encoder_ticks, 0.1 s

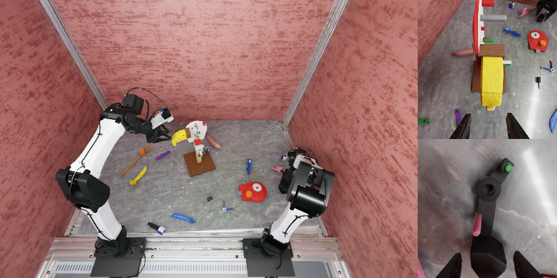R joints -27 103 62 -49 1 95, 267 -448 29, -2 -4 -100, -85 52 0, 52. L joints -10 104 111 -68 37 49, 391 123 292, 25 -66 -70, -94 -35 0, 37. Camera -124 -60 889, 64 0 -77, 0 -100 0
1738,3225,2751,1493,2060,3130,52,1933,3234,3311,1269,2468,2601,37

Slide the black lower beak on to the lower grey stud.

1743,3225,2751,1494,2059,3130,52,1933,3234,3311,1269,2468,2601,36
